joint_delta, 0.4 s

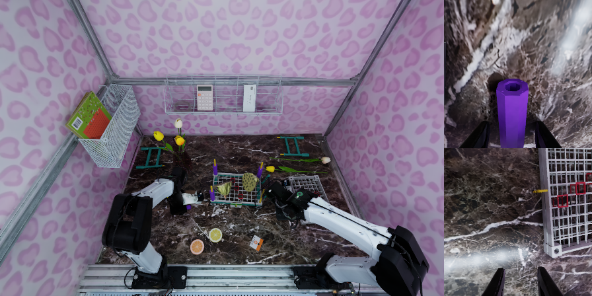R joints 40 77 51 -58 24 39, 220 -208 104, 33 -26 -91, -6 -97 25, 31. L joints -9 97 53 -45 -1 67, 268 263 15, 0 0 -100, -97 -24 0, 44. Camera -81 59 886, 63 1 -77, 0 -100 -1

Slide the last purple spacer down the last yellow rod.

R245464450638302180499 L500500500500501500501
